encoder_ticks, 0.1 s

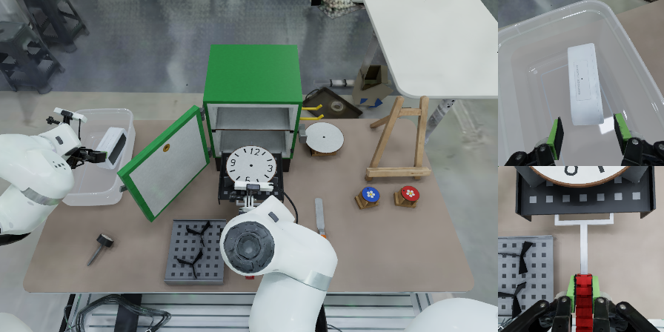R joints 13 -21 49 -139 -9 137 69, 291 5 142, 43 0 -91, -1 -100 0, 21. L joints -34 -12 40 -149 -38 175 56, 558 477 102, 61 -12 -79, -22 -98 -2, 65. Camera 1 -1 867, 56 1 -83, 1 -100 -1
2197,1808,2602,462,1945,3606,2830,21,1661,1907,2502,358,1615,4044,2690,65

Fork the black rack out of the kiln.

2209,1794,2599,454,1956,3603,2831,0,1661,1907,2502,358,1615,4044,2690,65
